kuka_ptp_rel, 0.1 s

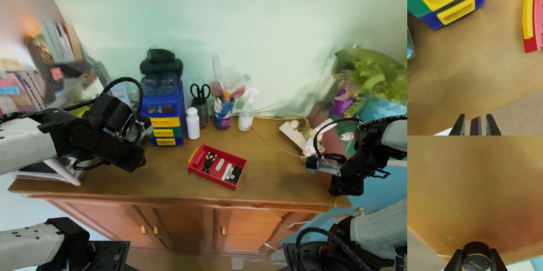R joints -28 88 41 -44 0 -87, 195 -415 18, 0 0 -100, 86 -52 0, 28. L joints -26 63 45 -47 0 1, 226 198 125, 37 -19 -91, -46 -89 0, 21. Camera -79 -4 555, 69 2 -72, 1 -100 -1

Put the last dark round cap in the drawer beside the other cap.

R: PTP_REL {A1 -0.08, A2 -1.06, A3 1.13, A4 -2.10, A5 0.01, A6 0.09}
R: GRIP(23.1)
L: GRIP(21.2)
